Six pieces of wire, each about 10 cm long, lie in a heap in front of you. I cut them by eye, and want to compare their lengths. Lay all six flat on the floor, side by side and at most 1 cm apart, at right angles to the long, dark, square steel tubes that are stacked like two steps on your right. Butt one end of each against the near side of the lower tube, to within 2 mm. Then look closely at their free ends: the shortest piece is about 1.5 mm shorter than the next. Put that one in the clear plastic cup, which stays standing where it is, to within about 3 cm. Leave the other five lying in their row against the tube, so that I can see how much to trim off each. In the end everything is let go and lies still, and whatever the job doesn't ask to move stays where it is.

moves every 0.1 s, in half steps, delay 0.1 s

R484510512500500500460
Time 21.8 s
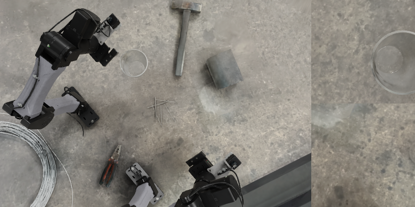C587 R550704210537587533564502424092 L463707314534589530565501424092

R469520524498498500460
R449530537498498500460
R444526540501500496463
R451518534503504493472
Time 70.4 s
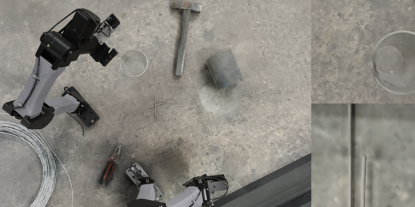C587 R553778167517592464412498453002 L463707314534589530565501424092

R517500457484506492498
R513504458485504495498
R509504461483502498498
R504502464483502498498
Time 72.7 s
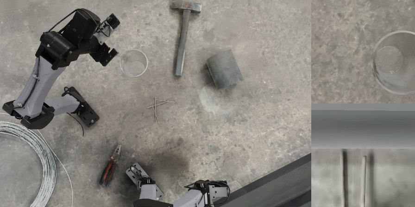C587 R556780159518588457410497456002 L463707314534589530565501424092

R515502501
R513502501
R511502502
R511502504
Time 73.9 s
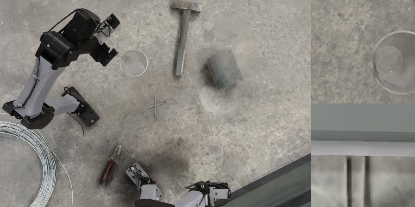C587 R557780158519589458411498455002 L463707314534589530565501424092

R509496502
R509496502
R509496502
R506492507
R503486512
R499488515
R495492514
R496494507
R494498501
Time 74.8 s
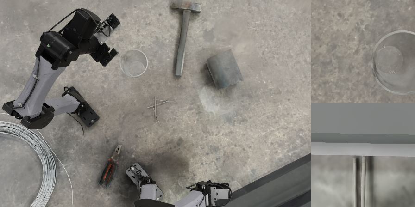C587 R559780159520589459411499455002 L463707314534589530565501424092

R491500498
R491502496
R493502496
R493502496
R493502496
R493502496
R493502496
R493502496
R493502496
R493502496
R493502496
R493502496
R493502496
R493502496
R493502496
R495500497
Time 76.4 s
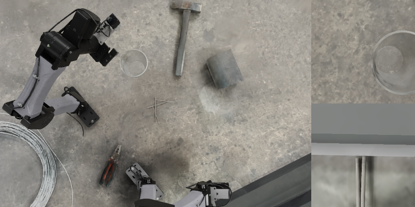C587 R559780159521589459411500455002 L463707314534589530565501424092

R495498497
R495498497
R495498497
R495498497
R495498497
R495498497
R497498497
R498498499
R498498499
R498498499
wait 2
R500498498498500500514
R500498498498500500506
hold
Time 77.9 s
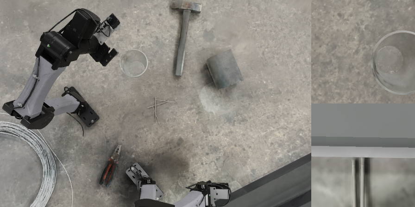C587 R558780158520588457411499455007 L463707314534589530565501424092

R502504510506498501500
R501504514508498500500
R501504514508498500500
R501504514508498500500
R502496516503498497500
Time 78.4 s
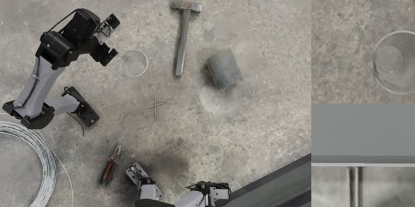C587 R558779157520587455410498456006 L463707314534589530565501424092

R500486516497498495500
R495476524486498491500
R490474529477500489500
R479478540469502489500
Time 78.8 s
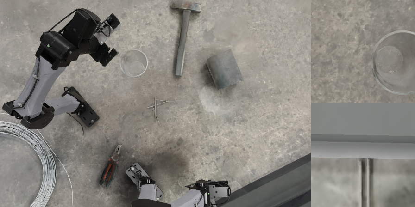C587 R559777160525585454411501454006 L463707314534589530565501424092

R471484542466506487500
R472488529471510490500
R474500519471512490500
R474510510471512492500
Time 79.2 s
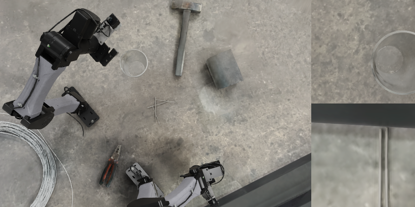C587 R558774169532578447413502451006 L463707314534589530565501424092

R478514513471510492500
R483508506476508493500
R487508497478508493500
R490508494478506495500
